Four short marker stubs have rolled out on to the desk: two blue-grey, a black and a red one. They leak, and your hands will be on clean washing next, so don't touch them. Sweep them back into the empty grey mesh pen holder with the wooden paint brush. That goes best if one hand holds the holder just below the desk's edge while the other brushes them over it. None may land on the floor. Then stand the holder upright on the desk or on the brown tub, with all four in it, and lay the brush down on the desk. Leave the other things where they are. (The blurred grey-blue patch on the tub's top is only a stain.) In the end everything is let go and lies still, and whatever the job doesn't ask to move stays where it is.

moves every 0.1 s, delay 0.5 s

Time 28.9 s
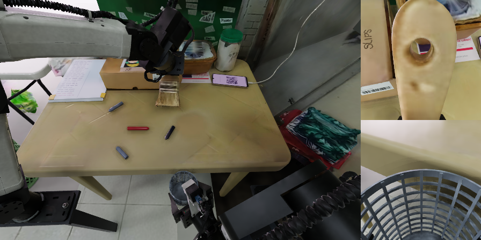C553 R504636285449527582585499553085 L496587373513568572599491490025

L461536488489482511490
L470539485491487511490
L478535480493492511490
L482534477494494512490
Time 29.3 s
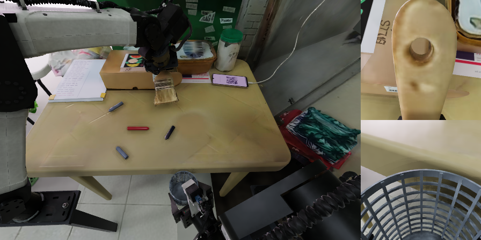C553 R504636285449527582585499553085 L486589378497576565598489517025

L483527480495496512490
L488518482497497510490
L490514482498498510490
L489512482498498510490
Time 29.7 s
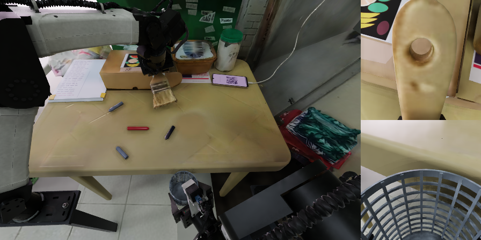C553 R504636285449527582585499553085 L480595378488580559594489533025

L489509483499498510490
L487506487500498510490
L486505487500498510490
L486504487500498510490
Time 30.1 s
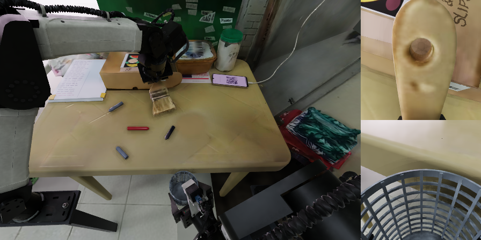C553 R504636285449527582585499553085 L480601374485582555593492536025

L487503486500498509490
L487502487500499509490
L485501489500499509490
L484499492501499509490
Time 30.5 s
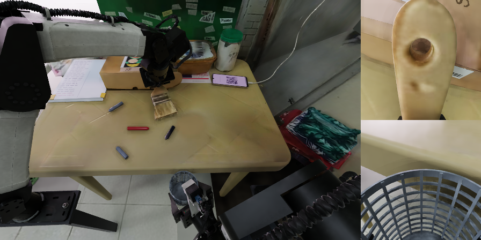C553 R504636285449527582585499553085 L481603371485583554593493536025

L484497494501499508490
L485496494501499508490
L485496494501499508490
L487495494501499507490
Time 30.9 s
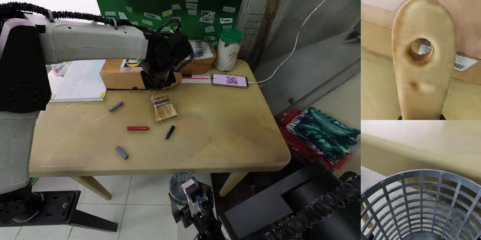C553 R504636285449527582585499553085 L482604369484583554593494537025

L489494495501499506490
L492494496500499504490
L495496496
L496500497
